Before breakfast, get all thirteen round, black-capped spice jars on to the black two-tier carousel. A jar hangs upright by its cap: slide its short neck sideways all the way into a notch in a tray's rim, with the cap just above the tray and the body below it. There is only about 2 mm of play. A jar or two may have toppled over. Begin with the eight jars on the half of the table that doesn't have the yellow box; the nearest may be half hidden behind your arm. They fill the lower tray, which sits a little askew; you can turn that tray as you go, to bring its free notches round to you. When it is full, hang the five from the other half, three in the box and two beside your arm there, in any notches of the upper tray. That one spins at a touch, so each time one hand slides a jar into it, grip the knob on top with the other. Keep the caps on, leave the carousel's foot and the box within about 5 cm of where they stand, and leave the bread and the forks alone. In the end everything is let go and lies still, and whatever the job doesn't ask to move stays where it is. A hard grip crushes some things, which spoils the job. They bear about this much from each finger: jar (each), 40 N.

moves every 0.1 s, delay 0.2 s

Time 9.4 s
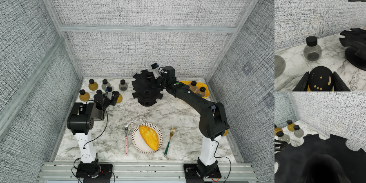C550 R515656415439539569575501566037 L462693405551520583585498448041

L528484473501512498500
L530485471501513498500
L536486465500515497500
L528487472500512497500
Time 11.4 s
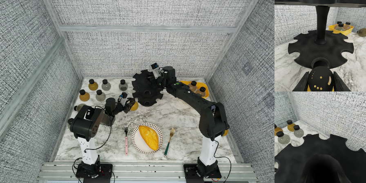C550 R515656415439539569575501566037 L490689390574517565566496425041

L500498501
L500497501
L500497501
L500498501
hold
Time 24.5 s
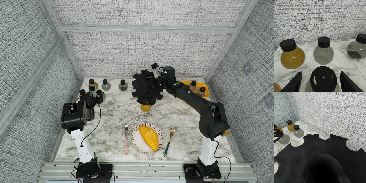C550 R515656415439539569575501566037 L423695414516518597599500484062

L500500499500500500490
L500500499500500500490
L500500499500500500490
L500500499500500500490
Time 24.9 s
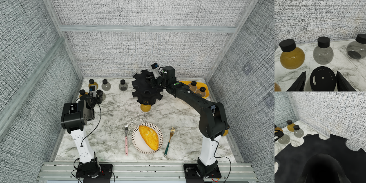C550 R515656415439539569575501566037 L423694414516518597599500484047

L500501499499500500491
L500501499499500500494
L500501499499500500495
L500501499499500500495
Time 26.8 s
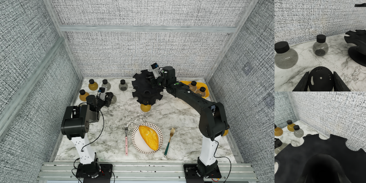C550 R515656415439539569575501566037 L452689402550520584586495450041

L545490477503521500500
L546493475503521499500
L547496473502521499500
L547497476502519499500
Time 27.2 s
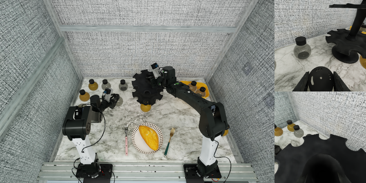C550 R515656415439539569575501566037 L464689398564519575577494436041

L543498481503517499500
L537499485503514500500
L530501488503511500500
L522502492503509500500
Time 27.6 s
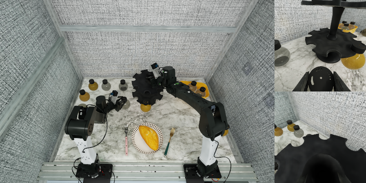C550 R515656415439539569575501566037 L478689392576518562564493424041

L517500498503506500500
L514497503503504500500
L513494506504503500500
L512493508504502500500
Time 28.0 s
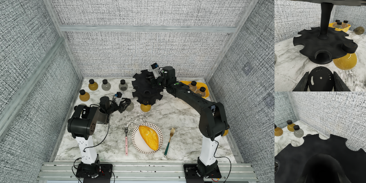C550 R515656415439539569575501566037 L483691390579519559561492421041

L509496508503501500500
L508497508
L508497509
L507497508
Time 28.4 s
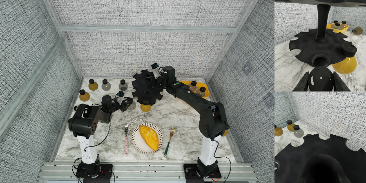C550 R515656415439539569575501566037 L486690392580518558560494420041

L505498506
L502499504
L501499503
L501498503
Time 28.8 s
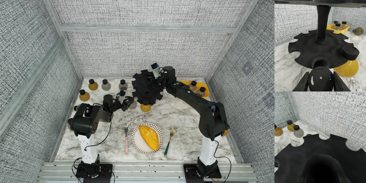C550 R515656415439539569575501566037 L488690393580518558560494420041

L501498503
L501498502
L501499501
hold
hold
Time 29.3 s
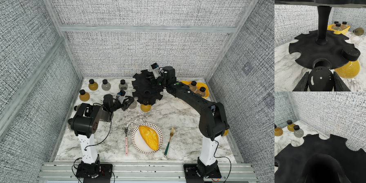C550 R515656415439539569575501566037 L488689393580517558560495420041

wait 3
L505498502
L509498505500501499500
L512498507
L511500508
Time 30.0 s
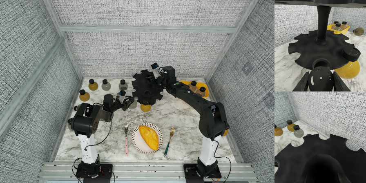C550 R515656415439539569575501566037 L490689394580517557559495419041

L509503507
L508504507
L508503507
L508502507
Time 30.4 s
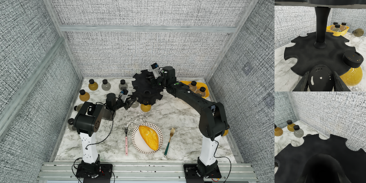C550 R515656415439539569575501566037 L493689396581516557558495419041

L507501502499496500500
L506501498499492500500
L507500492498487500500
L508499487498482500500
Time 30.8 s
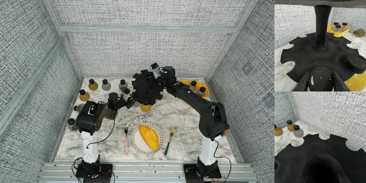C550 R515656415439539569575501566037 L496690397579517560561495421041

L510497485498478500500
L511496485497476500500
L510497488497474499500
L507497491497472499500
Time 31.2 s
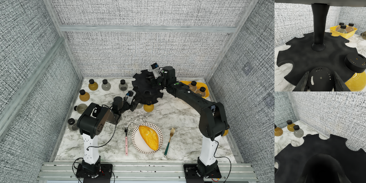C550 R515656415439539569575501566037 L503690392568518572573495432041

L504497495498470500500
L500497497497468500500
L492498501497475500500
L491499503497476500500
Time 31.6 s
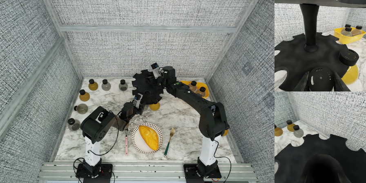C550 R515656415439539569575501566037 L510689388553518583585494447041

L491499504497478501500
L494498503497479501500
L496499501498484501500
L496500501498486500500
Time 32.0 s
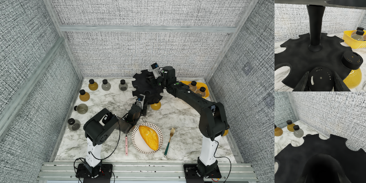C550 R515656415439539569575501566037 L511689388537520591593494464041

L495501503499486500500
L497500503499486501500
L500500502499486501500
L499500501499487501500
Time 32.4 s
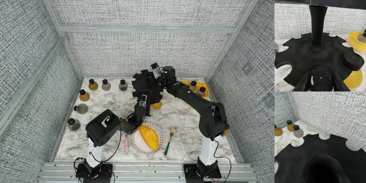C550 R515656415439539569575501566037 L513688388526521594597494475041

L496500502499490500500
L492500502499492500500
L491501503499494500500
L492501503499495501500
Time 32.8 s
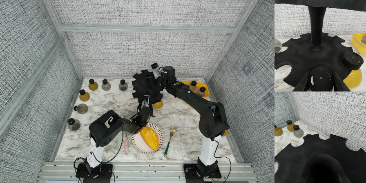C550 R515656415439539569575501566037 L515688387520521596598494481041

L494500502499496501500
L495500502
L496500501
L497499501
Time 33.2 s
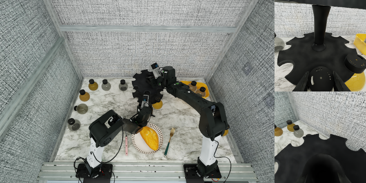C550 R515656415439539569575501566037 L513688388517522596599494484041

L499499500
hold
hold
hold
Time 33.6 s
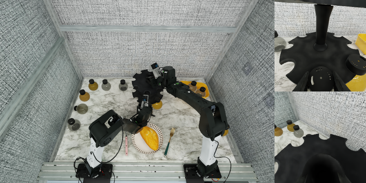C550 R515656415439539569575501566037 L513689388516522596599494485041

hold
L501498500
L501498500
L501498499501501499527
L501498499501501499527
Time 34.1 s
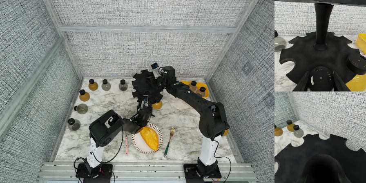C550 R515656415439539569575501566037 L513689388516522596599495485041

L499495493501502499517
L497493486
L488482486501504500500
L481473488501506500500
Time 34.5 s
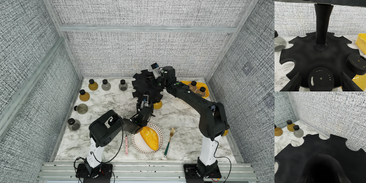C550 R515656415439539569575501566037 L512688387516522596599494485067

L473476501501508501500
L467487513500509504500
L465503520498509506500
L468516520497512507500
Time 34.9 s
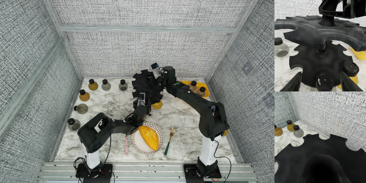C550 R515656415439539569575501566037 L503676389520517597598491482067

L474518517498514507500
L475517518499516506500
L486512510501513504500
L489515513501514503500
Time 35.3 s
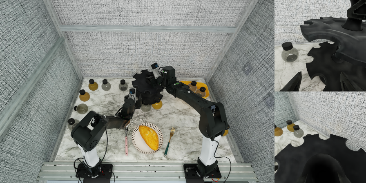C550 R515656415439539569575501566037 L490678397525519595597494476067

L488520516500514504500
L484525522499516505500
L486519519500511504500
L491509521502513503500
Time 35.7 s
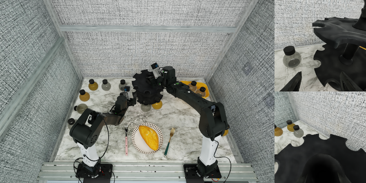C550 R515656415439539569575501566037 L484682403531520593595495469067

L493505524503514502500
L489506531503515502500
L488510523501511502500
L488511520500511503500
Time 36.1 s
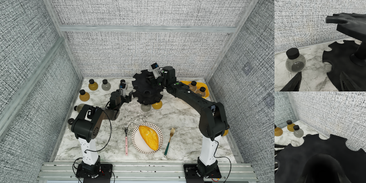C550 R515656415439539569575501566037 L476682413539518590592497461067

L489511520499512503500
L484510527499513504500
L485515520498510503500
L485519516497509503500
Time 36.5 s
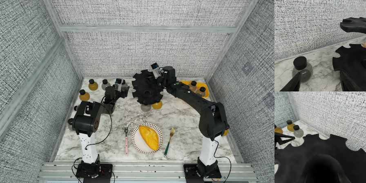C550 R515656415439539569575501566037 L472679421545515588589499455067

L491521513496510503500
L492519516496510503500
L491518515496509503500
L492518509496506502500
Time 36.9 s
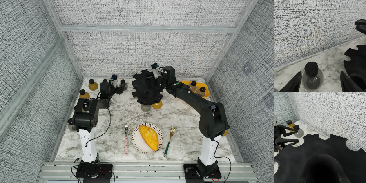C550 R515656415439539569575501566037 L466679429549515586587500450067

L497523507496506502500
L502525506496506502500
L503525507496505502500
L501524507496504502500
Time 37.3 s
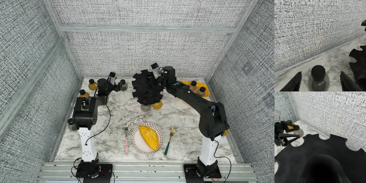C550 R515656415439539569575501566037 L464680432552516584585501447067

L499522507497504501500
L499521507497504501500
L498523507497504501500
L499522504497503501500
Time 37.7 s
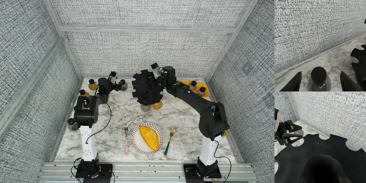C550 R515656415439539569575501566037 L464681435553516583584501446067

L500520501497503501500
L500519499497503502500
L500518499497502502500
L500518499497502501500
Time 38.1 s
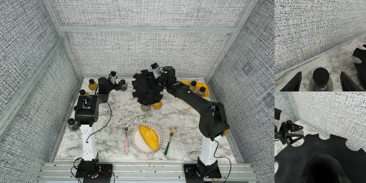C550 R515656415439539569575501566037 L464682436554516583584501445067

L500517499497502501500
L499516499497502501500
L499511499
L500504500
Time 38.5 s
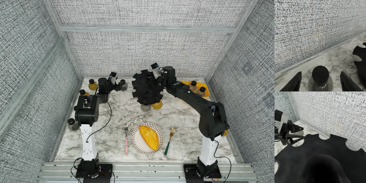C550 R515656415439539569575501566037 L464686436555519582583500444067

hold
L501498500
hold
hold
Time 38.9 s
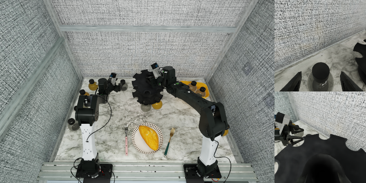C550 R515656415439539569575501566037 L464686436555519581583500444067

hold
L503505504
L505511509
L507515512
L507515511
L507511509
L507503507
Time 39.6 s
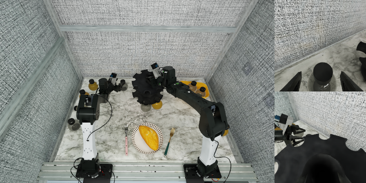C550 R515656415439539569575501566037 L464692439555521581583499444067

L507500507
L507500507
L506502508
L507504507
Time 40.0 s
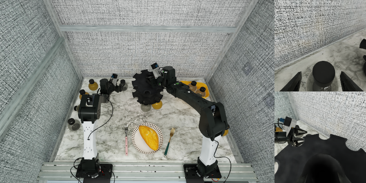C550 R515656415439539569575501566037 L465693440556521580582499443067

L507504507
L506501506
L504498505502498500500
L503496503503498500500
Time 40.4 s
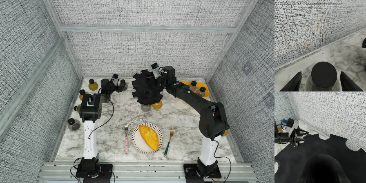C550 R515656415439539569575501566037 L466696441556521580582499443067

L503496503503498499500
L503496503
L503497502
L503499502
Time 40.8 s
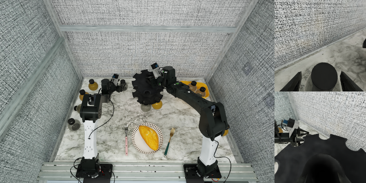C550 R515656415439539569575501566037 L467695442556520581582500443067

L502499501
hold
hold
hold
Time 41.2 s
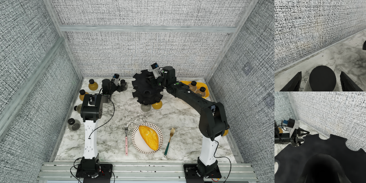C550 R515656415439539569575501566037 L467694442555518581583501444067

hold
hold
L500501499499500500495
L500502499499500501495
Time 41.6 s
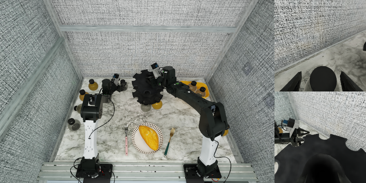C550 R515656415439539569575501566037 L467694442555518582583501444066

L500502499499500501490
L500501499499500501490
L500502499499500501490
L500502499499500500490
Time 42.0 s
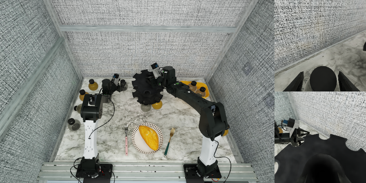C550 R515656415439539569575501566037 L467694442555518582583501444055

L500501499499500500490
L500501499499500500490
L500501499499501500490
L500500500500500500493
